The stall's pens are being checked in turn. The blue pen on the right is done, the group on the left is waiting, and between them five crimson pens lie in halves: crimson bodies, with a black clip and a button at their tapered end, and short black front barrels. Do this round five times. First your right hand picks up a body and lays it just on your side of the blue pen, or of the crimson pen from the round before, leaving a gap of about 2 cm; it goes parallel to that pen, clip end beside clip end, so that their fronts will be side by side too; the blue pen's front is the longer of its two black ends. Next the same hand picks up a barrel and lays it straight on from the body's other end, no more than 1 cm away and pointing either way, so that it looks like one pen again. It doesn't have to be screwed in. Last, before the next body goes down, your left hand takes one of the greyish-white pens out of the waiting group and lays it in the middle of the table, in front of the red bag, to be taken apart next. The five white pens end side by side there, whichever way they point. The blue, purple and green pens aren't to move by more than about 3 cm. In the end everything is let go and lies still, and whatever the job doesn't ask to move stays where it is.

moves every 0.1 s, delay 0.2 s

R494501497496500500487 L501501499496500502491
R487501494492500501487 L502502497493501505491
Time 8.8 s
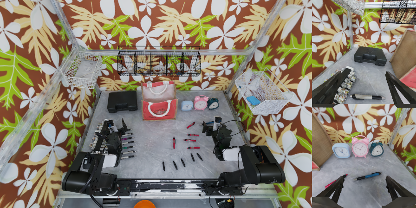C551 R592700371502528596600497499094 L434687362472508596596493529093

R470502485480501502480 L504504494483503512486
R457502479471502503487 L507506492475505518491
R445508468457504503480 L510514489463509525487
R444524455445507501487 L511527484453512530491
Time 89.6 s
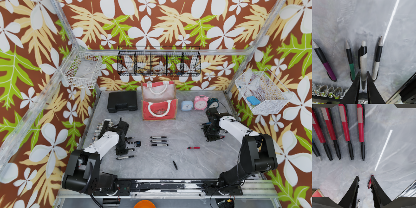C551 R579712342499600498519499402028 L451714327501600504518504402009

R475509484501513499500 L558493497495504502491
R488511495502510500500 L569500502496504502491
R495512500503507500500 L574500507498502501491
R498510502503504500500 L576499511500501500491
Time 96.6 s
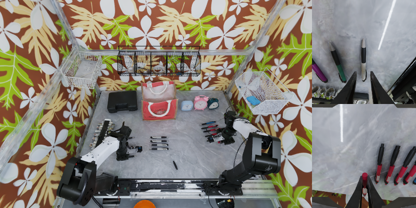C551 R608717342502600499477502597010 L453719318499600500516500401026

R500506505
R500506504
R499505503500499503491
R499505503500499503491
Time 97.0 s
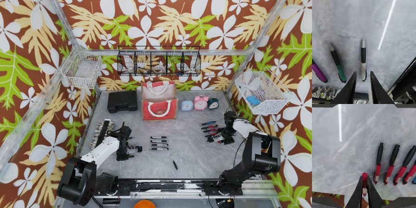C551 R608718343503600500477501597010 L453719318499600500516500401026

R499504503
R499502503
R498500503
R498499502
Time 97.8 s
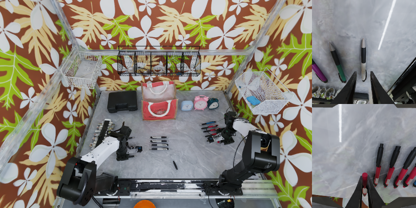C551 R608719344500600500476500597010 L453719318499600500516500401026

hold
R500505503
R500511504
R500514503
R500514501
R499512497
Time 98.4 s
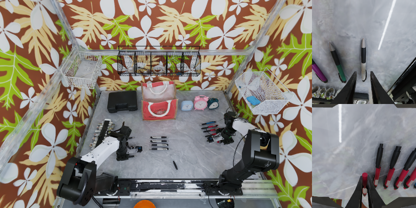C551 R608721345500600500476500597010 L453719318499600500516500401026

R498511494
R498509494499500500515
R498508495499500500515
R498499496499500500512
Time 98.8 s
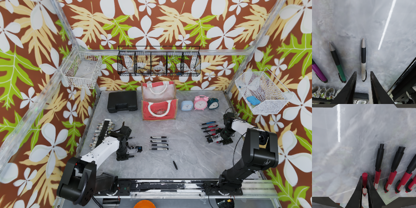C551 R608724345500600501476499597011 L453719318499600500516500401026

R498491495
R497476494
R496461494499501500500
R486458490500508500500
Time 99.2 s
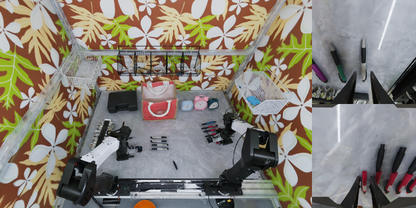C551 R608723345500600500476500597023 L453719318499600500516500401026

R475463483499514500500
R454480469496525501500
R440491462496534501500
R431498455496544501500
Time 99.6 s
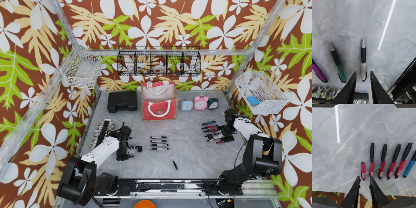C551 R602711344500600504484496599023 L453719318499600500516500401026

R431500453496551500500
R432499456497556500500
R434500458498559499500
R434501458498561499506
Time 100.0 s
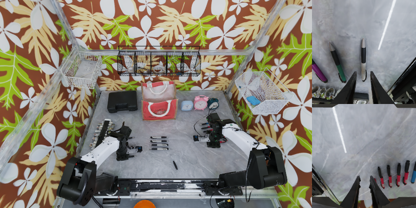C551 R578710332499600501516499599023 L453719318499600500516500401026

R432501458499562498506
R430501458499563498505
R426501459500564498500
R428502466501559498500
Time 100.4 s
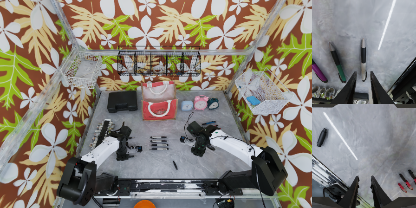C551 R557711318500600498555501583029 L453719318499600500516500401026

R430503470503553499500
R447509479503541500500
R465513489503530501500
R484515498503520501500
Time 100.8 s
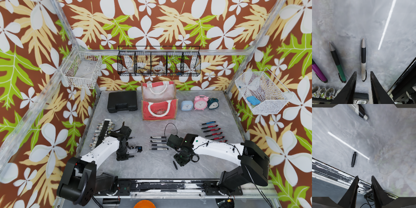C551 R535713306503600496584499555030 L453719318499600500516500401026

R490515502504512502500
R493512502504507502500
R496511501503504502500
R499508500503502500500
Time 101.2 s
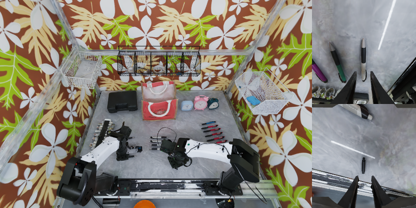C551 R532717305502600497591499540030 L453719318499600500516500401026

R500506500
R500504500
R501504500
R501504500
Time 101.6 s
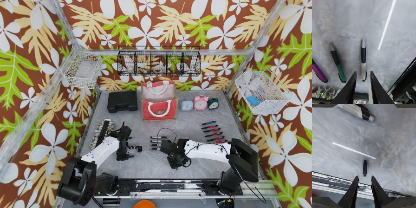C551 R531718306501600497592500539030 L453719318499600500516500401026

R501504500
R502503500
R502502501
R502501502
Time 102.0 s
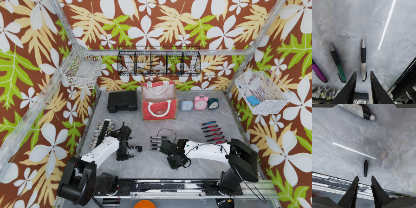C551 R531718305501600498592500539030 L453719318499600500516500401026

hold
hold
hold
hold
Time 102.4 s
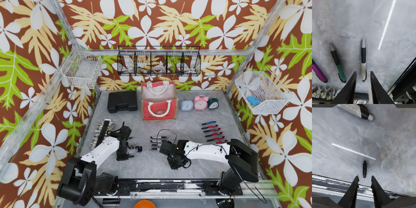C551 R531719305502600499592498539030 L453719318499600500516500401026

hold
R499506501
R497511502500501501500
R498514501
R499514501
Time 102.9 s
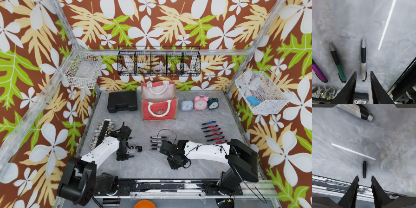C551 R531720306502600500592498539030 L453719318499600500516500401026

R498511501
R498508501
R497507502
R498507501
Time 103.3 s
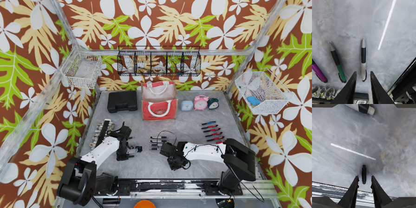C551 R532724305502600500592498538030 L453719318499600500516500401026

R499507501
R500508501
R501507500499500500476
R502507500499500499476
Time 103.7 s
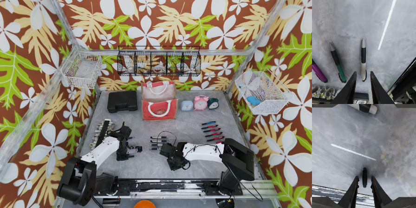C551 R531725305502600500592499538030 L453719318499600500516500401026

R503501500499500499488
R504495499
R504482500
R505470501499499499500
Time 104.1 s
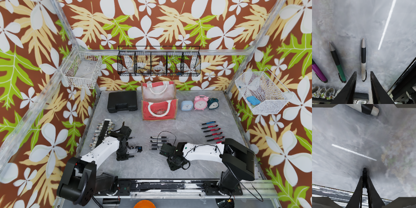C551 R531725305500600500592500538009 L453719318499600500516500401026

R517464507499489499500
R526464513500480501500
R552475521500463500500
R571486524499448499500
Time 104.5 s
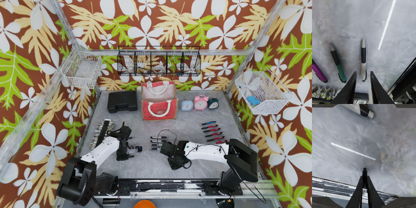C551 R534718307501600500590499544009 L453719318499600500516500401026

R587495526499435497500
R589496527499425498500
R589497530499419499500
R597498533499413500500
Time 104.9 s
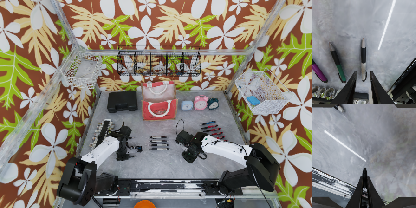C551 R557715317502600500566499575009 L453719318499600500516500401026

R600501533499417500500
R602503532499420501500
R589503526499431501500
R574503521499442502500
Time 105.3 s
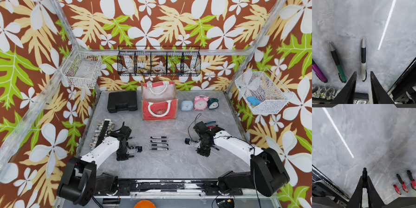C551 R576715326502600500526499597009 L453719318499600500516500401026

R552503514499454502500
R528501510500465502500
R506496509502475502500
R498494508502484503500
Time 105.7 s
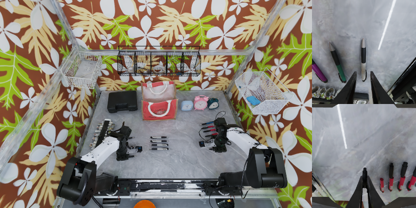C551 R596718330503600498490503599009 L453719318499600500516500401026

R497494507502491502500
R497495506502495502500
R497495505501497502500
R497496504501498502500
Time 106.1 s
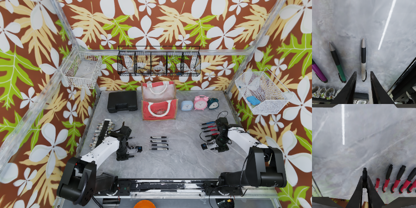C551 R596717331503600499478501598009 L453719318499600500516500401026

R497497502
R497500498
R498500497
R499500497
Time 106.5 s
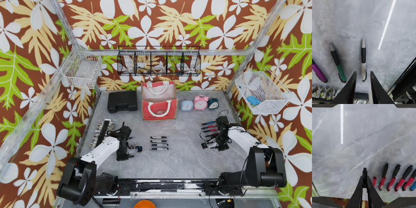C551 R596716333502600501476499597009 L453719318499600500516500401026

R499500497
R500500498
hold
hold
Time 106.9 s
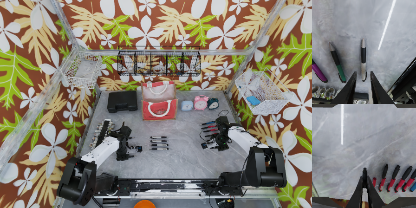C551 R595716333501600500476500597009 L453719318499600500516500401026

hold
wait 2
R501503509
R503506518
R504510526
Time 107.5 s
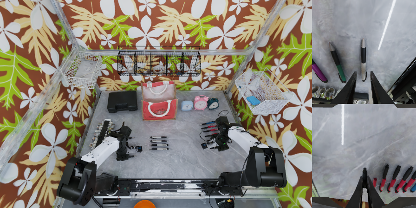C551 R595716333501600500476500597009 L453719318499600500516500401026

R504512531
R504514524503500500500
R503514516504500500500
R502512509504500500500
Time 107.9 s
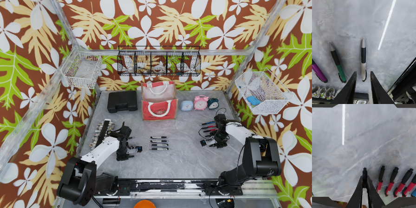C551 R596720339501600497476503597009 L453719318499600500516500401026

R501511506
R501510502
R501508500
R501506500
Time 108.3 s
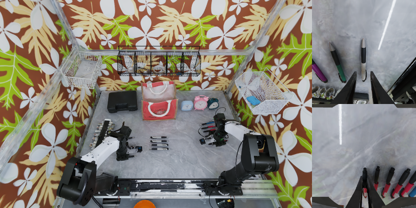C551 R596722341501600500476500597009 L453719318499600500516500401026

R501506499
R501506498
R501506498
R505505500 L500505502
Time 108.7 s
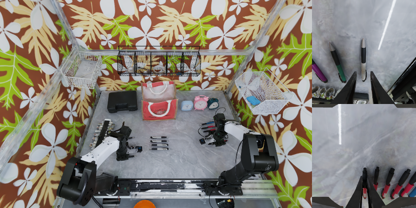C551 R596722342501600500476500597009 L453719318499600500516500401026

R510503502 L501511503
R509501503 L500515502
R506500503 L500515501
R501500503500498500516 L500511502
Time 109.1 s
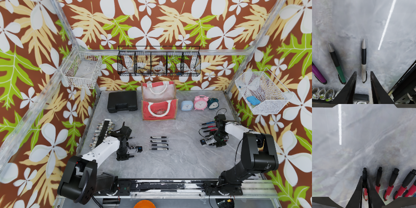C551 R598724341500600500477501597009 L453721318499600499516499401026

R500500503500499500516 L501509503
R500495503501499500512 L500508502
R501490504 L500509501
R501479503 L500507501501501500479
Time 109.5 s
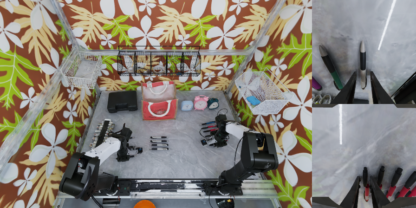C551 R599724341500600499476501597024 L453724317499600499516499401026

R500469502 L499506500500501500479
R500460496 L499498497499501500490
R499458488 L499487497
R498459476499500500520 L500470498
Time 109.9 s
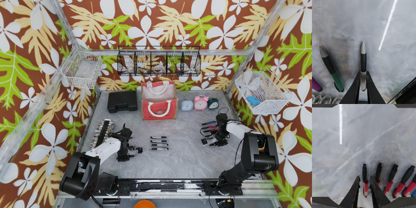C551 R599719342500600501476499597024 L453725318499600501516501401010

R497461468498500500520 L502454500
R497467471497500500516 L513454502500502499490
R498473476498500500506 L523463498498503500490
R499483485 L541480495495504501490
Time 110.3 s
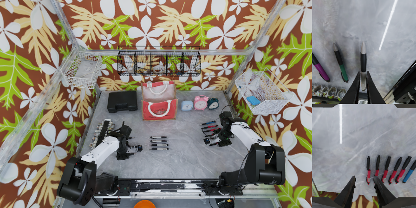C551 R598708336501600502476498597046 L454714321500600504516504401010

R499489491 L555491497495503501491
R500491496 L566497502497502501491
R500492499 L571497507499501500491
R500492500 L574496511501500499491
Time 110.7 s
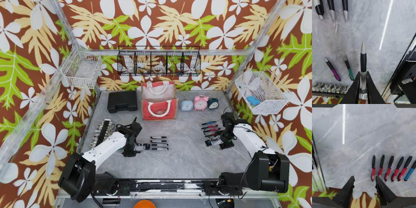C551 R598706332500600499476501597049 L470710320499600499505499400010

R500492500 L576496514502499498491
R500493500 L571500512502499498491
R500495500 L565503511
R500498500 L547509507501498499491
